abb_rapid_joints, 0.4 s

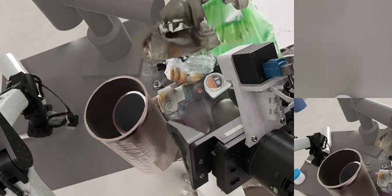R joints -6 62 110 -76 -53 -1, 180 -107 484, 61 74 -28, 65 -67 -37, 94. L joints 33 118 81 -47 -18 110, 307 489 14, -9 32 -94, -97 -24 1, 16. Camera 19 -172 846, 42 34 -84, 16 -94 -30
T_ROB_R: MoveAbsJ [-5.9,61.6,110.1,-76.4,-53.5,-0.5], vmax, fine, tool0;
T_ROB_R: g_MoveTo 94.0;
T_ROB_L: MoveAbsJ [33.2,117.8,81.4,-47.4,-18.5,110.5], vmax, fine, tool0;
T_ROB_L: g_MoveTo 16.5;

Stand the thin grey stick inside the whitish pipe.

T_ROB_L: MoveAbsJ [32.4,113.7,86.9,-57.3,-17.9,108.7], vmax, fine, tool0;
T_ROB_L: g_MoveTo 15.5;
